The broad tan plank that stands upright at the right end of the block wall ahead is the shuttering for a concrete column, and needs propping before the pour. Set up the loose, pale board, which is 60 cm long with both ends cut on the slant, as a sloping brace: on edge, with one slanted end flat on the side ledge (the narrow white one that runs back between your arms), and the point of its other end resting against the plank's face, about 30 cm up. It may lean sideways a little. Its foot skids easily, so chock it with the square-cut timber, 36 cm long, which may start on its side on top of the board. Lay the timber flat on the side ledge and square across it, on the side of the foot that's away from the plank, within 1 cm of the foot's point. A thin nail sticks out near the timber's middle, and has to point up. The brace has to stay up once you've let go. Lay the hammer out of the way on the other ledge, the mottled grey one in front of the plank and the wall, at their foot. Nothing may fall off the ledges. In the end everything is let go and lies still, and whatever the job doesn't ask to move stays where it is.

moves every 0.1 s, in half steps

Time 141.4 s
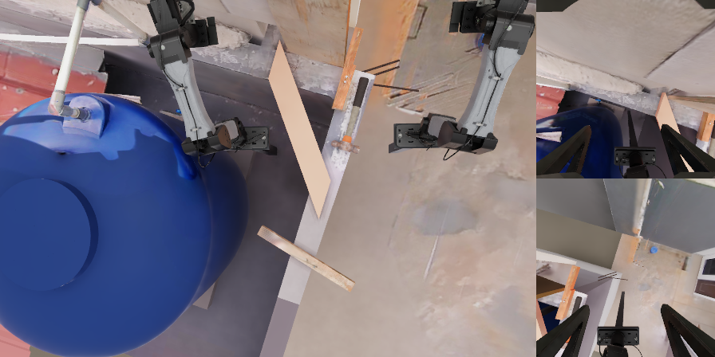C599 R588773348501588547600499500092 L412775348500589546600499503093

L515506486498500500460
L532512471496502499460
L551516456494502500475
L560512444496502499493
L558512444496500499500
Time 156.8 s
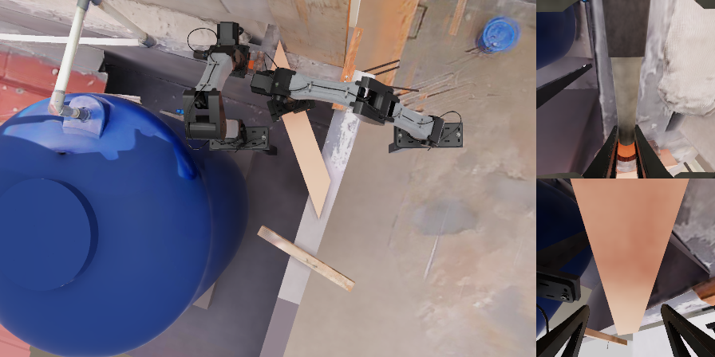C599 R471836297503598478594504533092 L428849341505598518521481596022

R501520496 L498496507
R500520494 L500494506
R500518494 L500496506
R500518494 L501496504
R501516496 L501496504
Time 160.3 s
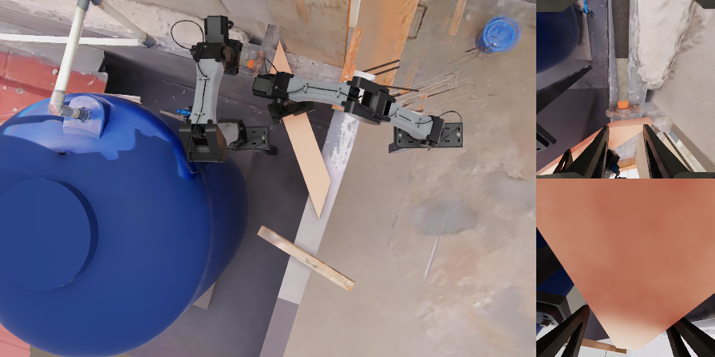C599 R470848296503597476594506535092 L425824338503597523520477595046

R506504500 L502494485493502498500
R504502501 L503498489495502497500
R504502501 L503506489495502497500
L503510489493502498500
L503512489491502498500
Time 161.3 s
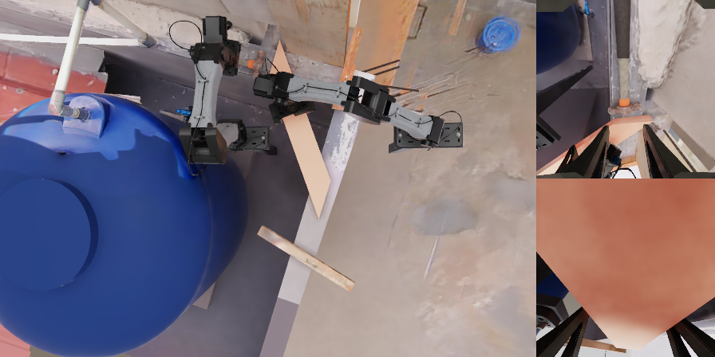C599 R471848296504597475594505534092 L425822337503597522521478595046

L505512495495500497500
L503508495
L503506495
L500506494
L501506496
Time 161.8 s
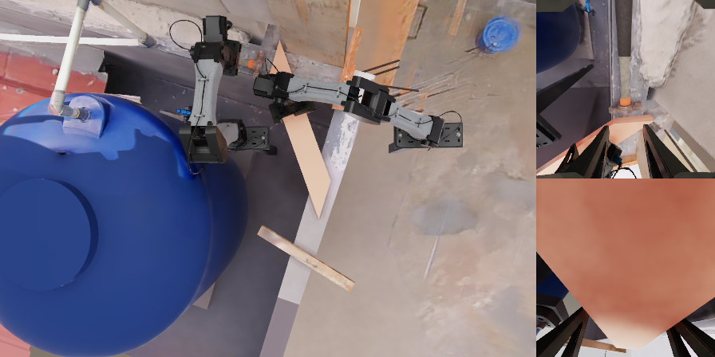C599 R471848296504597475594505534092 L426823337504598521521479595046

L501506496
L501506496
L499504496
hold
hold
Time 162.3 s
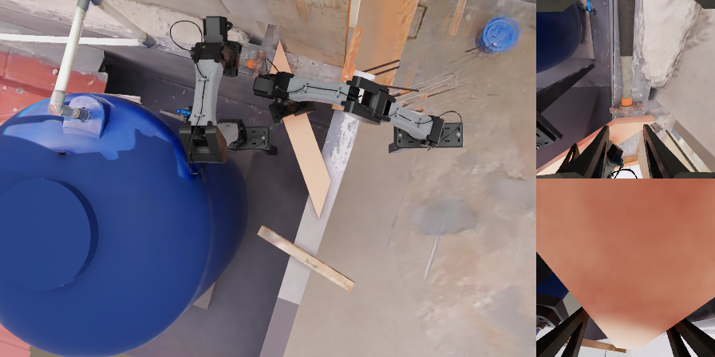C599 R471848296504597475594505534092 L426823336504598520521480596046

hold
hold
R500500500498500500460
R500500500498500500460
R500500500500500500460
R500500500500500500460
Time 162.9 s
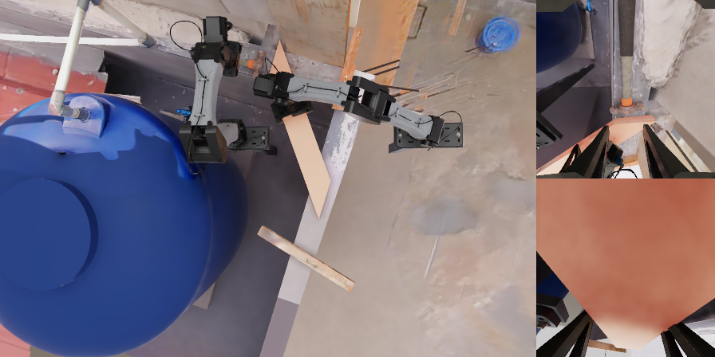C599 R471848296504597475594505535078 L425823336504598520521480596046

R500500500500500500460
R498480490
R494462483
R484436471502500508490
R476412461502498516490
R465406459503498522490
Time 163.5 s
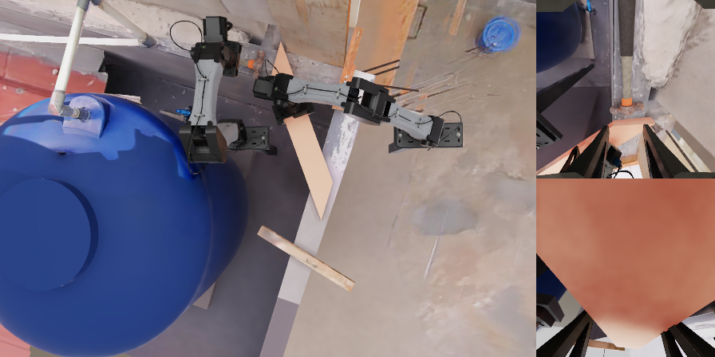C599 R472848294507597475594502535078 L425823336504598520521480596046

R462390456505496536490
R461374460508496549490
R472366464508496558490
R486372462508496556490
R499384465507498554490
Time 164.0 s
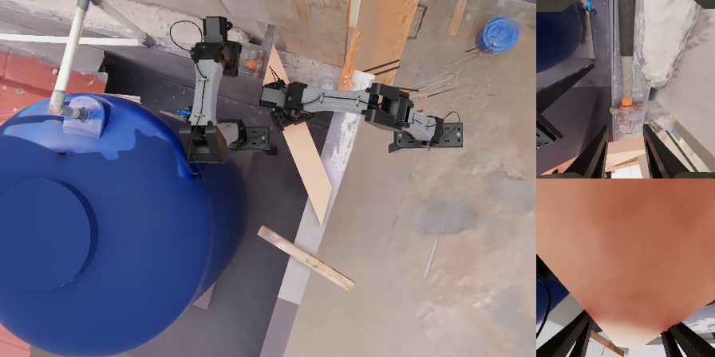C599 R469835288484597481589523540078 L425823336504598520521480596046

R506392466509498551490
R511394468509500551490
R512390472507500554490
R512388474507502554490
R514390476507502554490
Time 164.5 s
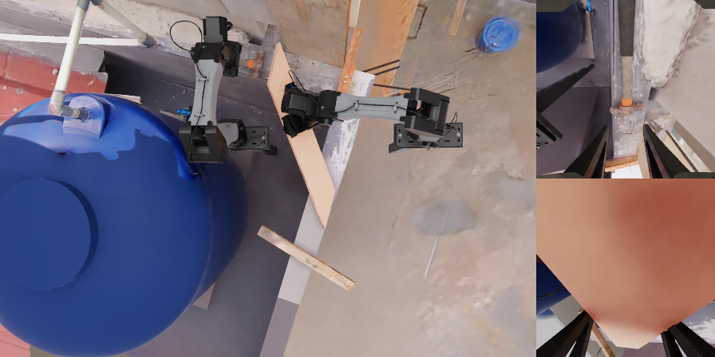C599 R475825285457589486578544544078 L425823336504598520521480596046

R513392476506502556490 L517494485499510502515
R514396476505504554490 L534488471499520502515
R513400478505504552490 L551480456501532504507
R511404479504504550490 L560474450505538505500
R506414484503504543490 L549478459505532505500
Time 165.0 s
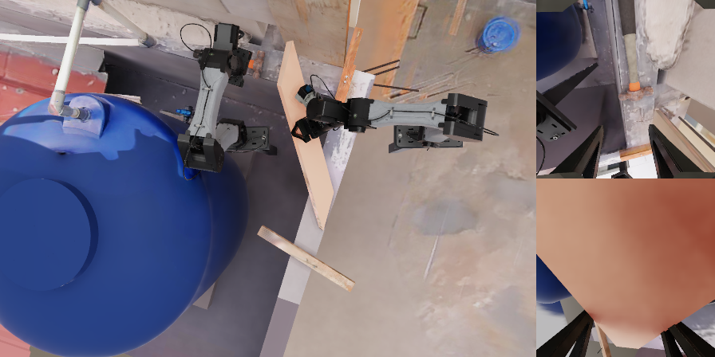C599 R481816282435575490564561547078 L434821329507598518536481591060

R506414484503502545490 L545480458505534505500
R508410483502502549490 L546480453504536507500
R506414484501502543490 L538482462503530505500
R508412483503502545490 L537480460505532505500
R508412483504502550490 L540476453507536504500
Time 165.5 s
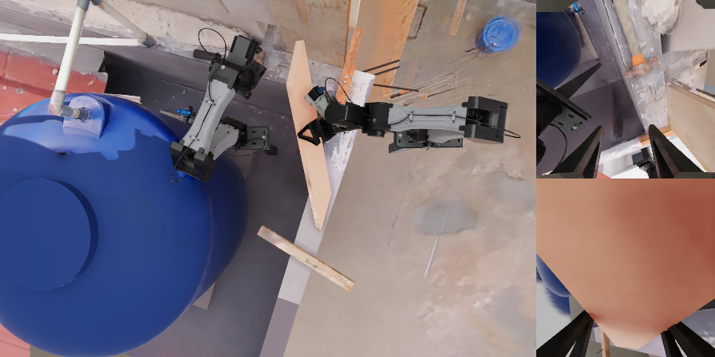C599 R485811280421561492550571549078 L443818319510598515558482579060

R507418486503502543490 L532478465509528502500
R511420487503502545490 L531474467509528502500
R515418486506502550490 L535474458507534502500
R525422485510500555490 L541468448510542499500
R530426488512500557490 L543460450514544497500
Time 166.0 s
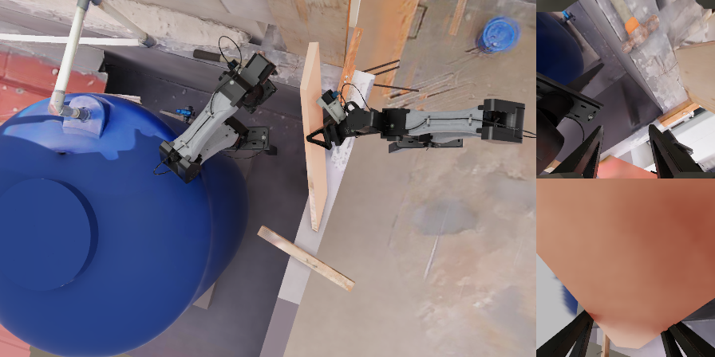C599 R490807277409541493531579553078 L451815307512599511579483559060

R533436492515502552490 L541456450513544495500
R535446493518502547490 L540454453513542493500
R522450497513502536490 L538454453510542491500
R509454502510504524490 L537454451510542491500
R499456504508504516490 L535456450510542491500
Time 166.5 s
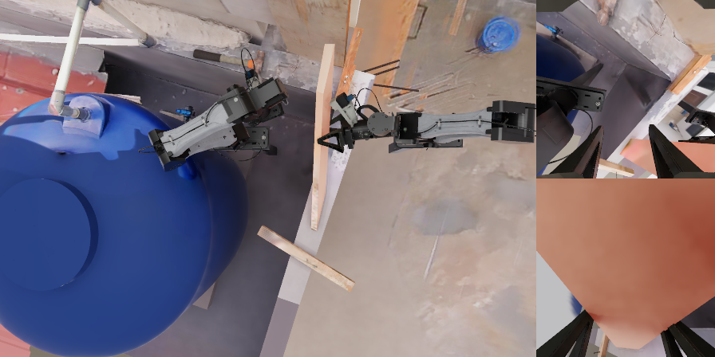C599 R496805276403525494517580557078 L458810294517598508594481528060

R497456503508506516490 L535456450508542490500
R497456503508506516490 L533456450508542490500
R497456505508504516490 L532456448508544490500
R498460507505504513490 L531460445506544490500
R498466507503504512490 L533460444506544490500
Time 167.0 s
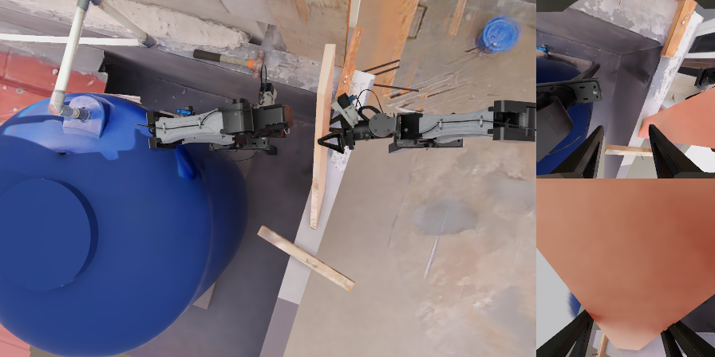C599 R496803276402521495514578560078 L463805282523597502597477494060

R497472505500504508490 L533462442504544493500
R496478501498502507490 L534464440504544493500
R497482497 L535466435504544493500
R497484495495498503490 L535466433504546493500
R498486492495496503490 L536466429504546493500
